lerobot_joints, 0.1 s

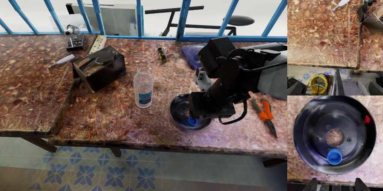R joints 13 83 58 -55 2 11, 273 -253 90, 17 1 -99, 2 -100 0, 53. L joints 13 77 98 -84 6 12, 277 354 306, 48 0 -88, -1 -100 -1, 95. Camera 59 -77 486, 58 0 -81, 0 -100 0
{"right_j1.pos": 13.2, "right_j2.pos": 83.4, "right_j3.pos": 58.2, "right_j4.pos": -55.0, "right_j5.pos": 2.1, "right_j6.pos": 11.3, "right_grip.pos": 56, "left_j1.pos": 12.8, "left_j2.pos": 76.6, "left_j3.pos": 98.2, "left_j4.pos": -83.6, "left_j5.pos": 6.1, "left_j6.pos": 12.0, "left_grip.pos": 100}

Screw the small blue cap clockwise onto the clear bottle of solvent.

{"right_j1.pos": 13.2, "right_j2.pos": 83.7, "right_j3.pos": 58.3, "right_j4.pos": -55.4, "right_j5.pos": 2.1, "right_j6.pos": 11.3, "right_grip.pos": 55, "left_j1.pos": 12.8, "left_j2.pos": 76.6, "left_j3.pos": 98.2, "left_j4.pos": -83.6, "left_j5.pos": 6.1, "left_j6.pos": 12.0, "left_grip.pos": 96}
